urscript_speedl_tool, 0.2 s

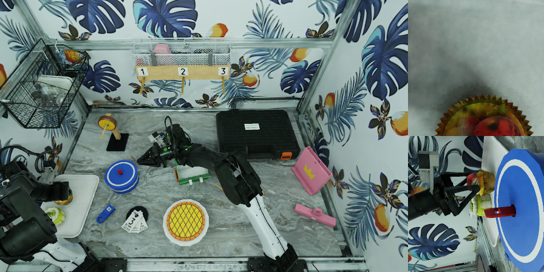R -249 774 492, -95 22 -21, 22 97 5, 12. L -566 834 384, -6 93 35, 99 1 12, 82. Camera 898, 0 78 63, 100 0 0

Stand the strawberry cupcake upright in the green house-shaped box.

speedl(in_tool([0.000, 0.000, 0.000, 0.00, 0.00, 0.00]), a=5) # right
rq_move(222) # right
speedl(in_tool([-0.006, 0.000, 0.024, -0.02, -0.03, -0.01]), a=5) # left
rq_move(32) # left
